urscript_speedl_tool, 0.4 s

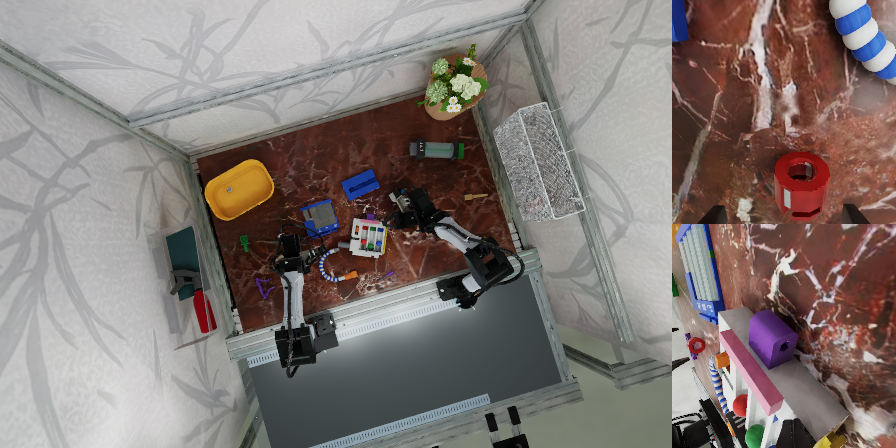R 185 1339 71, -77 63 -12, 62 78 11, 0. L -144 1327 -69, -3 100 3, 41 4 -91, 60. Camera 1378, 0 100 5, 100 0 0

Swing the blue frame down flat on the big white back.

speedl(in_tool([0.000, 0.000, 0.000, 0.00, 0.00, 0.00]), a=5) # right
rq_move(255) # right
speedl(in_tool([0.043, -0.107, -0.046, -0.05, 0.54, 0.09]), a=5) # left
rq_move(51) # left
